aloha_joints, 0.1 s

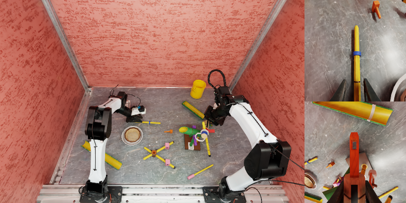R joints 4 91 82 -67 -11 37, 332 -249 170, 22 18 -96, -49 -83 -27, 28. L joints -7 132 96 -50 47 86, 424 131 35, -5 -73 -68, -100 8 -1, 28. Camera -116 61 883, 63 -1 -77, 0 -100 1
[-0.122, 2.297, 1.680, -0.880, 0.820, 1.496, 0.30, 0.075, 1.589, 1.434, -1.172, -0.183, 0.646, 0.30]

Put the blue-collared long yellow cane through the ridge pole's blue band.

[-0.145, 2.311, 1.644, -0.819, 0.814, 1.461, 0.29, 0.075, 1.589, 1.434, -1.172, -0.183, 0.646, 0.00]
